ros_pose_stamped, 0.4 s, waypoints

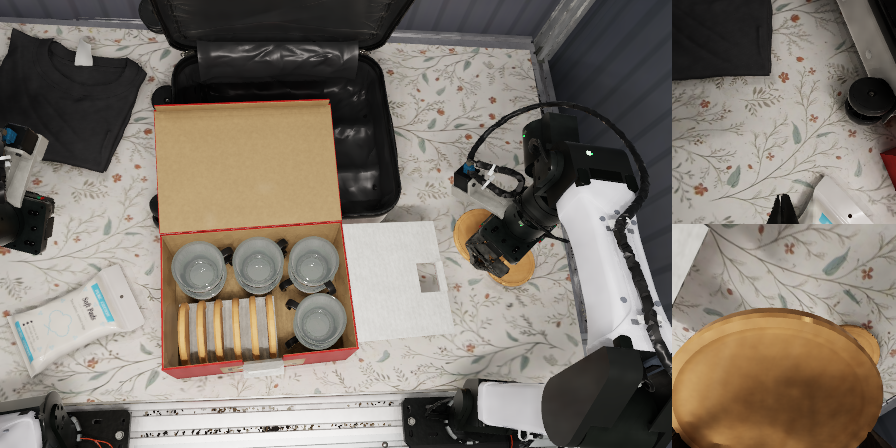R 246 -337 156, -1 0 -100, 66 -76 -1, 89. L 292 306 182, 54 -15 -83, -26 -97 1, 0. Camera 1 7 886, 35 -13 -93, -4 -99 12
right_pose: {position: {x: 0.2458, y: -0.3369, z: 0.1559}, orientation: {x: -0.937, y: -0.350, z: 0.006, w: 0.004}}
right_gripper: {position: 0.0893}
left_pose: {position: {x: 0.2917, y: 0.3056, z: 0.1822}, orientation: {x: 0.948, y: -0.125, z: 0.290, w: 0.041}}
left_gripper: {position: 0.0000}

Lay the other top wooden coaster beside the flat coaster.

right_pose: {position: {x: 0.2489, y: -0.3370, z: 0.0686}, orientation: {x: -0.947, y: -0.321, z: 0.002, w: 0.004}}
right_gripper: {position: 0.0840}
left_pose: {position: {x: 0.2917, y: 0.3056, z: 0.1821}, orientation: {x: 0.948, y: -0.125, z: 0.291, w: 0.041}}
